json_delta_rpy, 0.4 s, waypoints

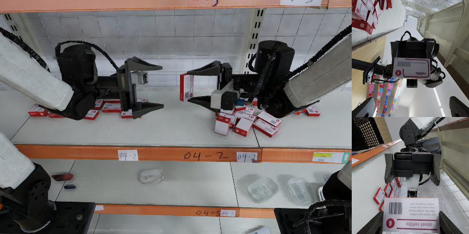R 252 -20 185, 2 100 -3, 27 2 96, 64. L 244 63 187, 2 -100 -1, 29 0 96, 92. Camera -178 -6 473, 74 5 -67, 4 -100 -3

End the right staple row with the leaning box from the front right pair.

{"right": {"position": {"x": -1.8, "y": 0.6, "z": 4.4}, "rotation": {"roll": 0.4, "pitch": -0.9, "yaw": 0.3}, "grip": 0.54}, "left": {"position": {"x": 1.2, "y": -52.5, "z": -0.8}, "rotation": {"roll": -0.7, "pitch": -0.2, "yaw": -1.2}, "grip": 0.99}}
